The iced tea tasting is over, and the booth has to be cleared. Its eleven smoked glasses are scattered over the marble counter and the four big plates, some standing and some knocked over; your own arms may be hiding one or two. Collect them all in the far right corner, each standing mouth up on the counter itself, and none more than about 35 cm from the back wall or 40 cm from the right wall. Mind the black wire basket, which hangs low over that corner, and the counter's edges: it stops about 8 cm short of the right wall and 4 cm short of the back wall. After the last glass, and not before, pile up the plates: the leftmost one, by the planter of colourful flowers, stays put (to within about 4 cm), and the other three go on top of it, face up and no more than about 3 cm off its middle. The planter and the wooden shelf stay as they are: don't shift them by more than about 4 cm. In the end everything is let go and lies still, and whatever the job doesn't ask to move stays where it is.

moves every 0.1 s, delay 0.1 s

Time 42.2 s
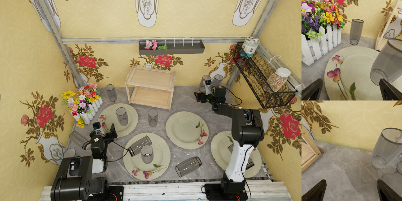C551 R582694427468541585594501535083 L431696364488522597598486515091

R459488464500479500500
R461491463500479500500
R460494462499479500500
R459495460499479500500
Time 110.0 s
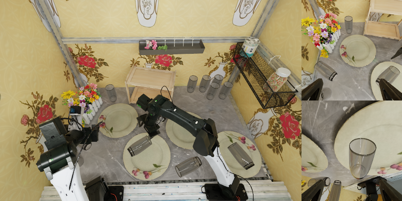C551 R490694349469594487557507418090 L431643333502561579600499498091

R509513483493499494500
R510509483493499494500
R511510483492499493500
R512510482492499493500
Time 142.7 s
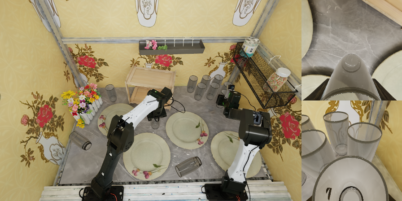C551 R626700424520541589597500478064 L505698379494598520596499528064

R502499504506501498490 L495503503502499503490
R502499503505501499490 L496504502
R501499502503500499490 L497504501
L498503499
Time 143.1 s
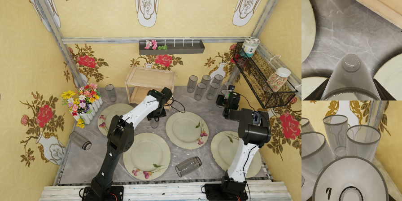C551 R626700425522537590597500477064 L504698379492597522596501529064

L499502499
hold
hold
hold
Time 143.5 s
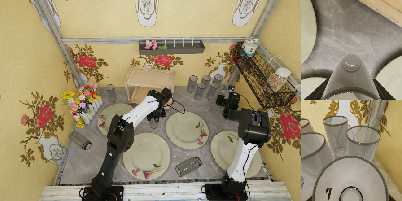C551 R626700425522536591597500477064 L503699379491597522596502529064

hold
hold
R500499500500500500527 L500499499500500500527
R500499500500500500527 L501499499500500500527
R500499500500500500524 L500499499500500500524
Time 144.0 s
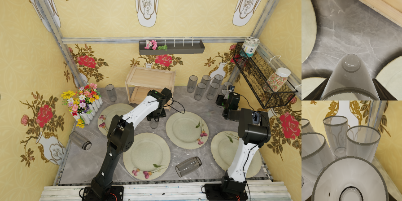C551 R626700425522536591597500477089 L503699380491597522596502529089

L500499499
R498495490 L501484496
R495491479 L501470492
R493486472 L502458490
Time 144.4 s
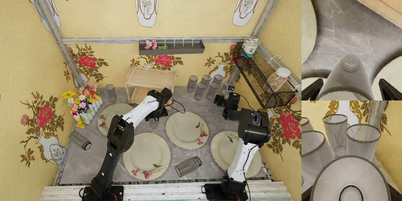C551 R625704422521540589597500477090 L504696380492597524595500530090

R493470472504500499500 L499458485
R494458476507500498500 L494464481496499503500
R490459474506498497500 L481477479494497505500
R487464470503496496500 L472487480493495506500
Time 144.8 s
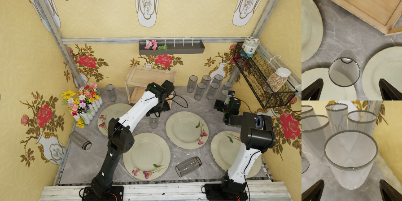C551 R623700412521541589597500477090 L505679378496596528595495530090

R479470468499492493500 L463500480492494507500
R473475467494488491500 L457498481494493506500
R473481473493488491500 L460493487497493503500
R470488472490486490500 L463492492500493502500
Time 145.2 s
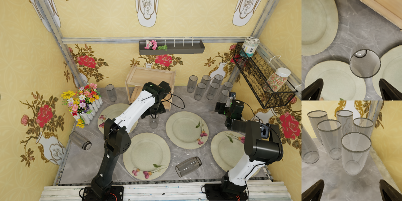C551 R617693402518542589598493484090 L494680371488597520593505535090

R468494470488484489500 L466495493501494501500
R464497466486482488500 L464501492500494502500
R463496465485481487500 L463502493501493501500
R463497464485480486500 L463501494502493501500
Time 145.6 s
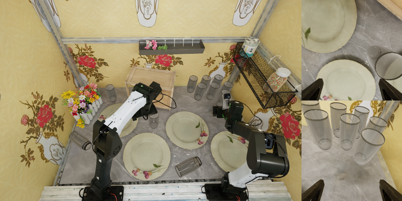C551 R608691394510550586598481500090 L483679368484597518591507542090

R464500462484479486500 L463501494503494501500
R464503460484479487500 L464501494503494501500
R465504459483479487500 L464502494503495501500
R465504457484479487500 L464503494503495501500
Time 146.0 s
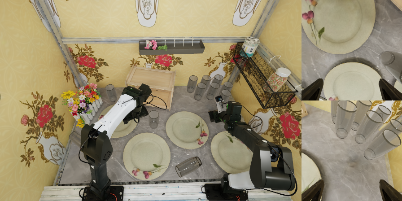C551 R598689385501560580593470522090 L471680364482597518587507549090

R466503457484478487500 L464504493503495501500
R468501457485478487500 L465504493503495502500
R469499457485478487500 L465504493503496502500
R470496458486478487500 L465504493503496502500
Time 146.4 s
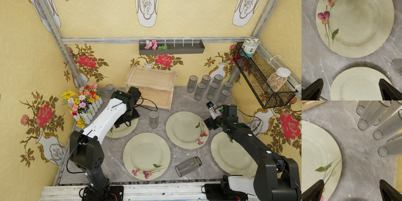C551 R587692373492572569581464546090 L459681360479596519582507556090

R471492459487478487500 L464505492503496502500
R474490459488478487500 L464505491503496502500
R475491457488479487500 L465506491503496502500
R477492456488478487500 L465506492504496502500
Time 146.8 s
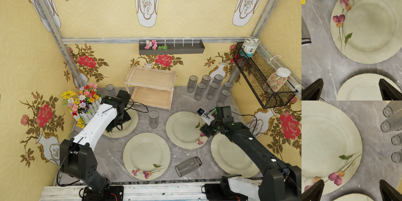C551 R577691362487581557563463568090 L448683356477595520578506563090

R477492455488478487500 L465506492504496503500
R481492457488479488500 L466506492504496503500
R482492458489480488500 L468505493503497503500
R485492458489480489500 L469506493503497503500
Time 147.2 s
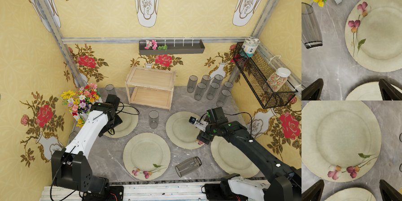C551 R568691351485589544541465584090 L437685352473594522573505569090

R485492458489480489500 L470506493503497503500
R487491458489480490500 L470507492503497503500
R487491458490480490500 L470506493504497503500
R488493458489480489500 L470507493504496503500
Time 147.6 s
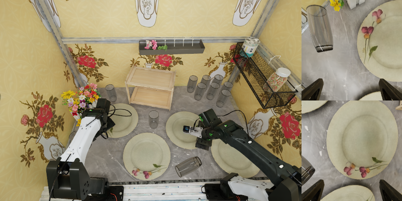C551 R561690340485594532519471594090 L427686348470592523568504574090

R488494458489480489500 L470507493504496503500
R489495458488480489500 L470507493503497504500
R491495458488480489500 L470508494503497504500
R492496458488479489500 L470508495504497504500
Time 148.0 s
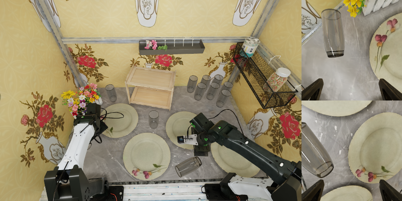C551 R554689329488597520495480598090 L417689344466591524562503579090

R492496458488479489500 L470509495504497504500
R493499459488479489500 L470511497504497504500
R494501461489481490500 L473512499504498503500
R499500470491487492500 L481509502503500503500
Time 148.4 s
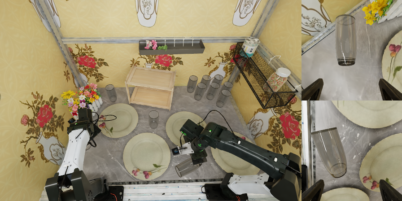C551 R548691319494599509471489595090 L408693340461589524556502583090

R501501474492489493500 L485508504503501502500
R501501477493491495500 L487507506503502502500
R501500480494492496500 L488507505503501501500
R503502484494494497500 L491509507502502500500
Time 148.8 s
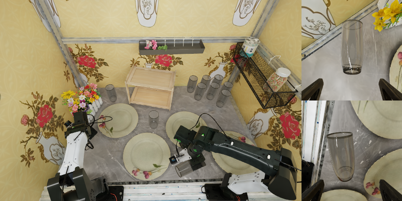C551 R546693314498600505462495592090 L403695340458588524554502584090

R506505488495497497500 L494510508502503500500
R507507489495498497500 L496511508501503499500
R507509489496498497500 L497513508500503499500
R507508489496498498500 L496513508500503499500
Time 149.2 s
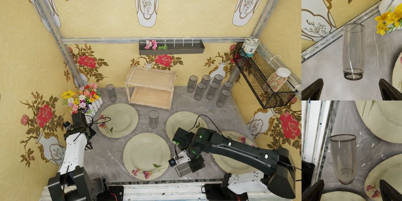C551 R546695313499600504460496592090 L401696341457587526554501584090

R506508490496498498500 L496514507500503498500
R506507491496498498500 L496513506500503498500
R506504491496498498500 L498510506500503498500
R506501491496498498500 L500508506499503498500
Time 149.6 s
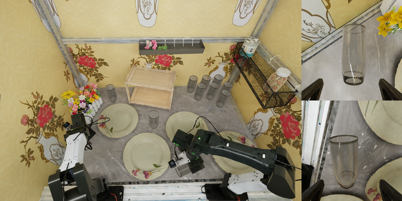C551 R546698313499600504460496592090 L400699341457587526554501584090

R506500490496498498500 L501507505499503498500
R507499490496498498500 L501507504499502498500
R507499490496498498500 L501506504
R508499490496499498500 L501506504
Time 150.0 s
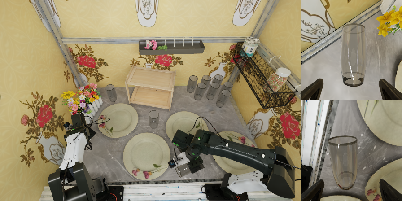C551 R545698313498600504460496591090 L400699342458587526554501584090

R508499491496499497500 L501505504
R507499492497499498500 L501503503
R505498495
R503498497
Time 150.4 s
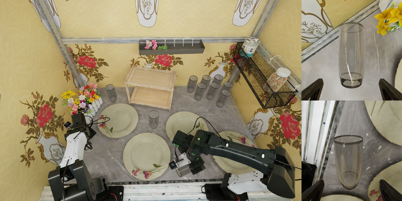C551 R547698311501600500459500591090 L400700343459588526555501583090

R501498499
hold
hold
hold
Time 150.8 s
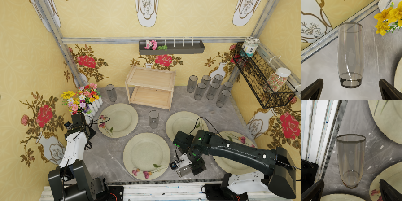C551 R547698310501600500458500591090 L401700343460588527556500583090

hold
R500511500 L493509503
R501523500 L487518507500497500500
R500532500 L484527509
R496531503 L486528510
R491522506502500503500 L490518510
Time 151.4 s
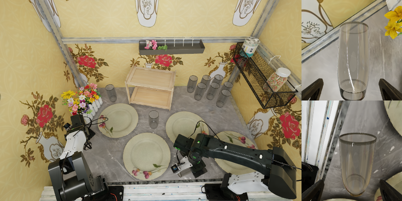C551 R550706309503600498458503591090 L397709343460589522553502585090

R490519507502500503500 L491512512504501502500
R491518506502500502500 L492509512504501502500
R494518505 L492511509
R495513504 L495508506
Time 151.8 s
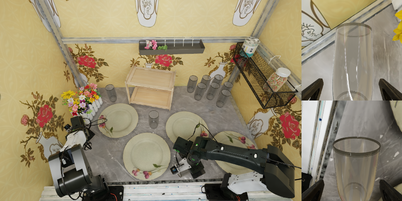C551 R549711309502600499458501591090 L394713346459588524553501585090

R494511504 L496507505
R495510504 L496506505
R496512504 L496508504
R497513503 L496509503
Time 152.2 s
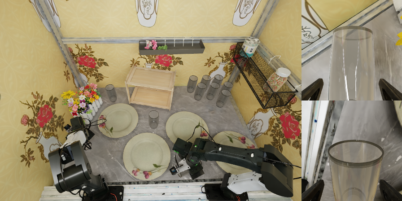C551 R549714309501600500458501591090 L392715347459587525553501585090

R497513503 L497509503
R497511503 L498507503
R497508503 L499505502
R497505504 L499502501
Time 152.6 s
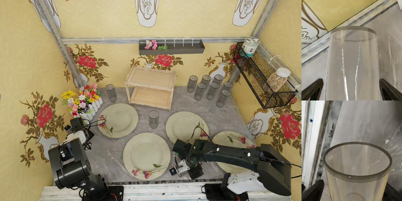C551 R548716309501600500458500591090 L392717348459587525553501585090

R497504503
R498504503
R499504502
R499503502 L501502500
